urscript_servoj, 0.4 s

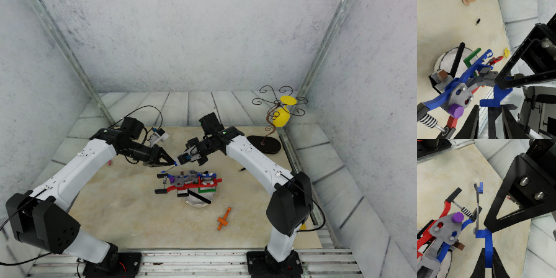R joints 33 105 98 -46 -46 -90, 313 47 254, -5 83 -56, 68 44 59, 8. L joints -14 93 86 -64 53 -6, 299 91 251, 0 -82 -57, -31 -54 78, 23. Camera -55 -55 792, 66 -1 -75, -1 -100 0
servoj([0.5796, 1.8375, 1.7152, -0.8088, -0.8067, -1.5627]) # right
rq_move(235) # right
servoj([-0.2406, 1.6275, 1.5073, -1.1220, 0.9202, -0.0981]) # left
rq_move(195) # left

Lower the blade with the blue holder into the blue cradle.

servoj([0.5679, 1.7818, 1.6773, -0.8691, -0.8219, -1.5013]) # right
rq_move(255) # right
servoj([-0.2047, 1.6368, 1.5510, -1.2083, 0.9321, -0.0364]) # left
rq_move(153) # left
